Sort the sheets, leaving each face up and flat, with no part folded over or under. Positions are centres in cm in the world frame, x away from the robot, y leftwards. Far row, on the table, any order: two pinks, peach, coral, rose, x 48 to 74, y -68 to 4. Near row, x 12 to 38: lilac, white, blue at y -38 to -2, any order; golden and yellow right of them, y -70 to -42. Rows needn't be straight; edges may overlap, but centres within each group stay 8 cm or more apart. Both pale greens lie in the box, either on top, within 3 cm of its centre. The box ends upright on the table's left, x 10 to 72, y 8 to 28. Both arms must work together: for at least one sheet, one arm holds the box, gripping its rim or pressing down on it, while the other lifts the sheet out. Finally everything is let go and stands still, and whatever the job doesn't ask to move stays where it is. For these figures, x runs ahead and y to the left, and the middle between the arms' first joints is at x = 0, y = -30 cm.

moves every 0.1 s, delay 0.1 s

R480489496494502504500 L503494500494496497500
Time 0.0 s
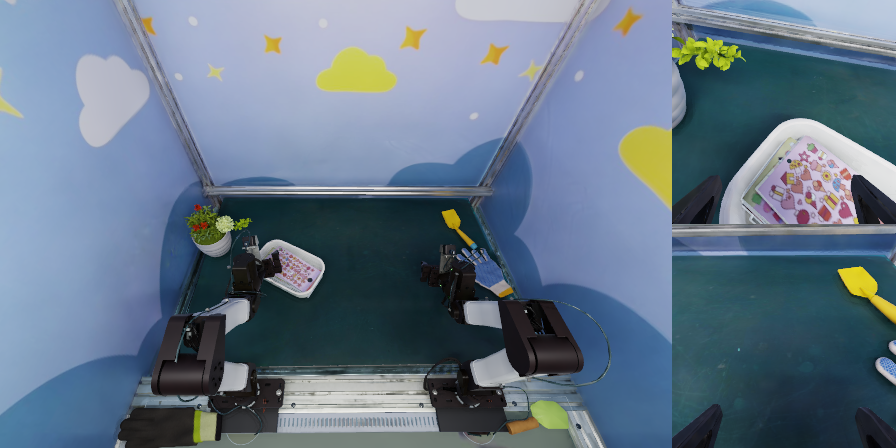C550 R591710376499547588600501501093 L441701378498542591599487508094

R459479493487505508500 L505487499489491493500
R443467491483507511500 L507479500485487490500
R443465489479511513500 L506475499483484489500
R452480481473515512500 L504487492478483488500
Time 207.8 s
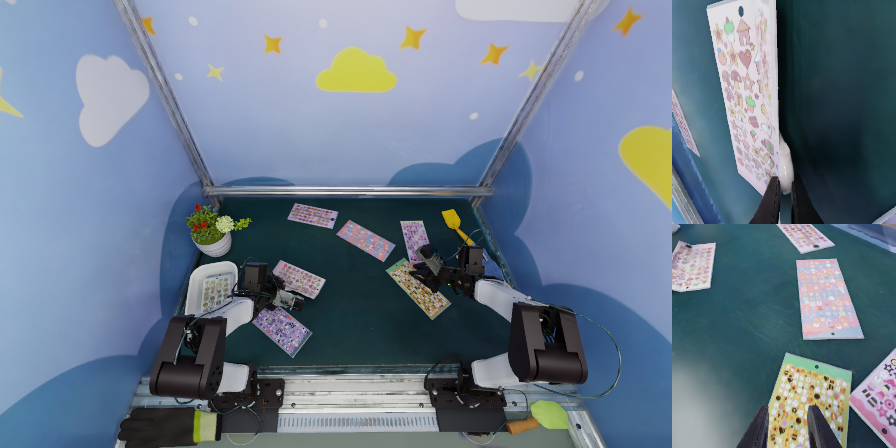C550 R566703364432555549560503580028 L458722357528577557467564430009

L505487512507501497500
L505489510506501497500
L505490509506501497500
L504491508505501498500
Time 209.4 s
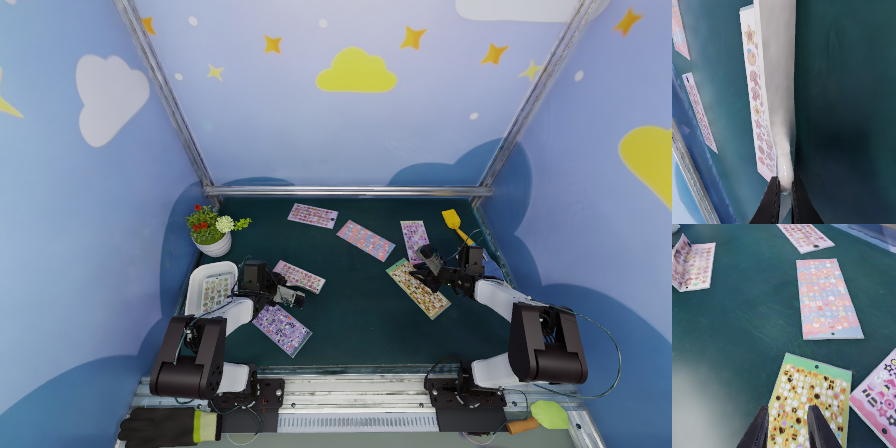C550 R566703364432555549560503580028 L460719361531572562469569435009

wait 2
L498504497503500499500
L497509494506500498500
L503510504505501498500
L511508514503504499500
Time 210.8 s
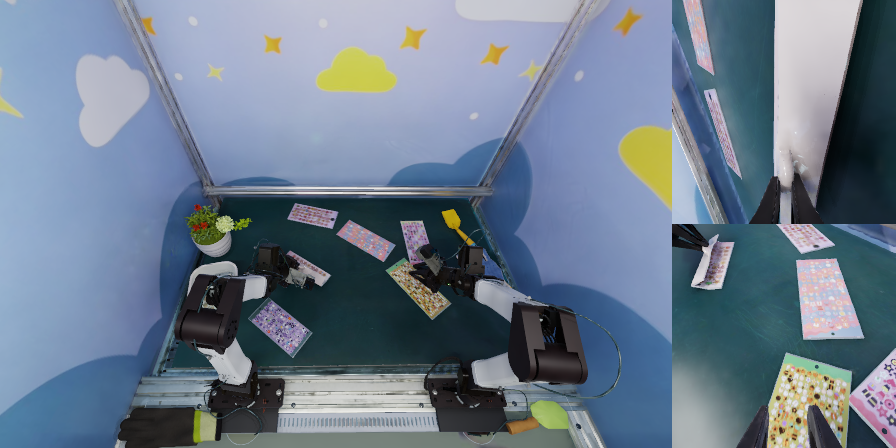C550 R566703364432555549560503580028 L471719382539567564465575443009

L521510524497507501500
L521513522496507501500
L521515521496508502500
L522515521496508502500
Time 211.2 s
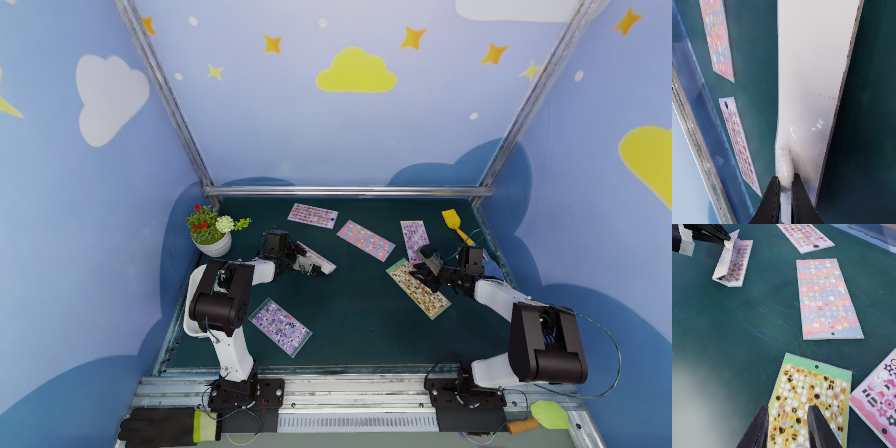C550 R566703364432555549560503580028 L476718392542565563463576446009

L522516521496508502500
L522516520496508502500
L513517507495507502500
L505518495495505503500
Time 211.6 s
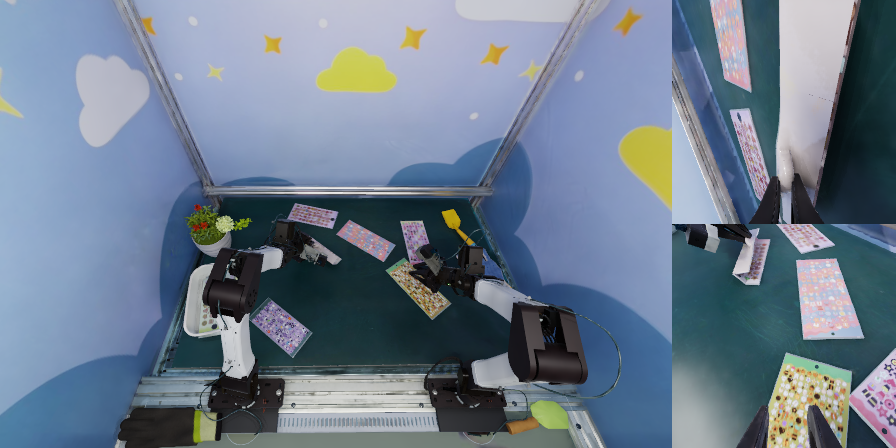C550 R566703364432555549560503580028 L482718402546565561461576448009

L501519487495504503500
L501518488495503503500
L501517489496503502500
L501517489496503502500
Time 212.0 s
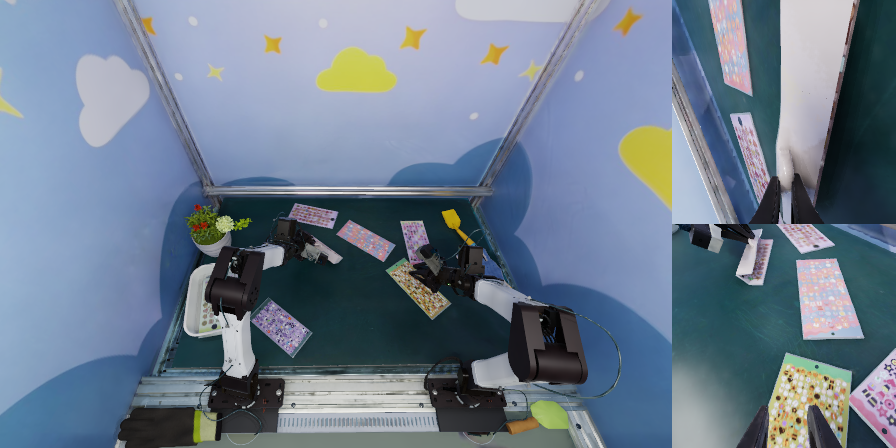C550 R566703364432555549560503580028 L483718402546566560460575448009

L501516490496503502500
L500517490496502502500
L500516490496502502500
L500514492496501502500
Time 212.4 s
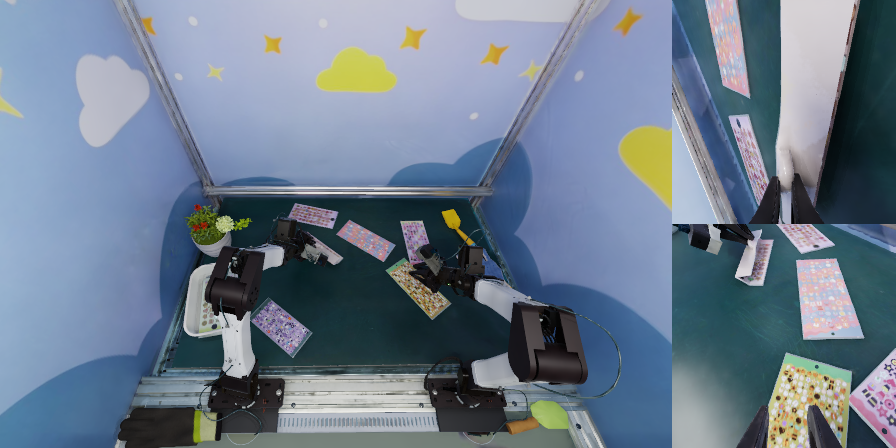C550 R566703364432555549560503580028 L483720401547567558458575448009

L501510495497501501500
L501505498
L501502499
hold
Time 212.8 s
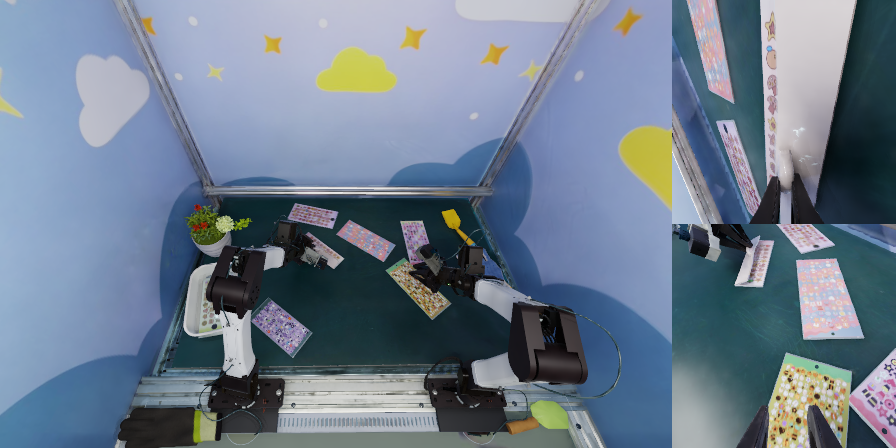C550 R566703364432555549560503580028 L483722400546569556457573446009

hold
hold
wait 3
L507500509
L515500519
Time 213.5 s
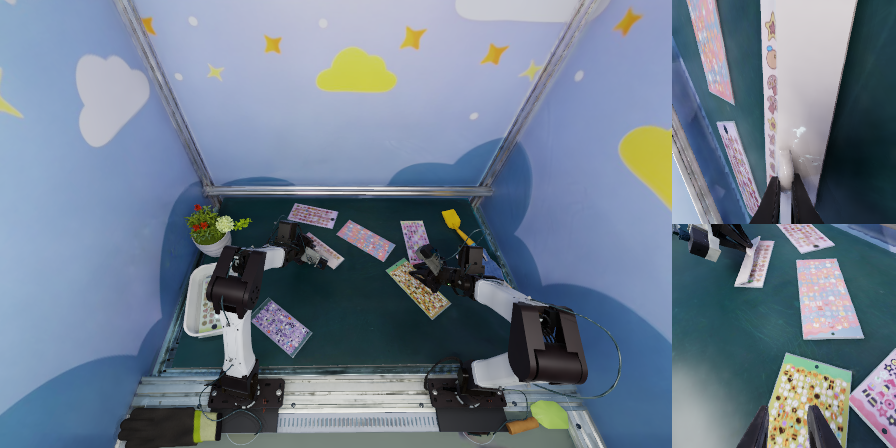C550 R566703364432555549560503580028 L483722399547569556457573446009

L521498528
L522493534
L520494533
L517495534500496500500
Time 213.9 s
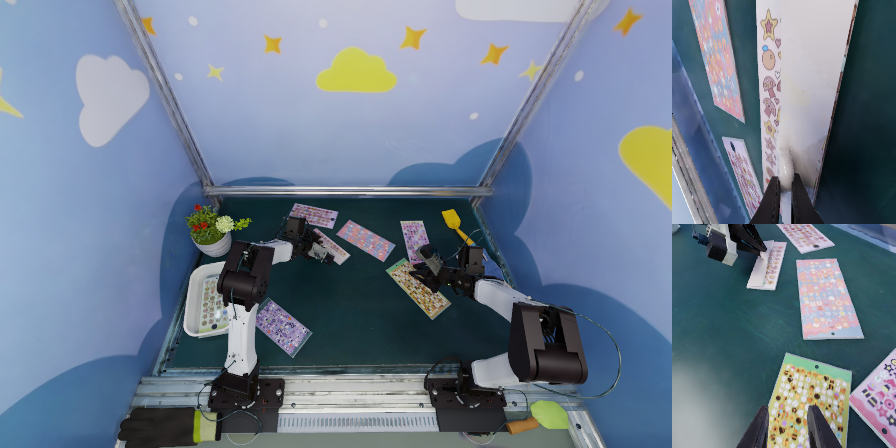C550 R566703364432555549560503580028 L490724406549568554455573448009

L508487524500495501500
L500479513500495501500
L491474501500495501500
L487469498501496500500
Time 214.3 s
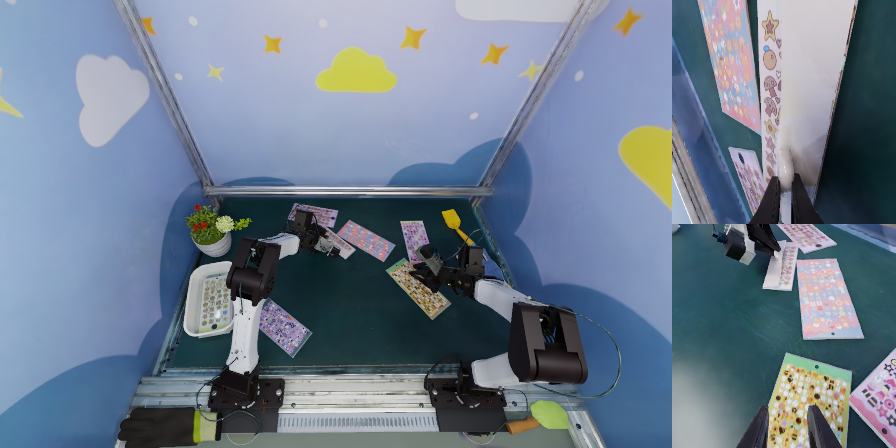C550 R566703364432555549560503580028 L495724411549570552455572446009

L483466495503496500500
L482468491504496500500
L480478490504496500500
L480487490504497500500
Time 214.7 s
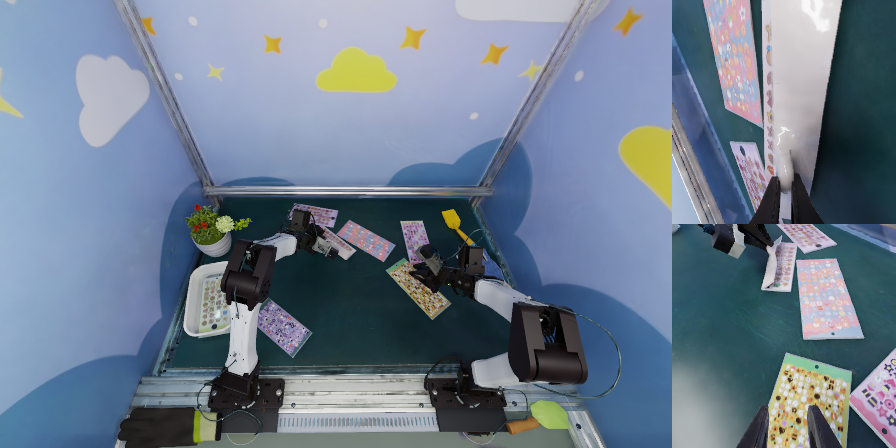C550 R566703364432555549560503580028 L492720407548570552455571445009

L481496492504497500500
L484498495505498500500
L487497499504498500500
L490495502504498501500
